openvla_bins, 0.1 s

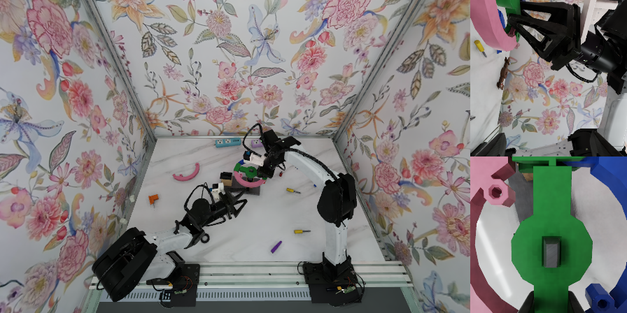R 116 79 906, -32 50 81, 35 -73 59, 24. L 33 157 769, 86 -40 32, -9 -74 -67, 68. Camera 892, 0 -63 -77

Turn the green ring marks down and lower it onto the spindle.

128 130 130 128 128 128 1 128 128 128 128 128 128 184
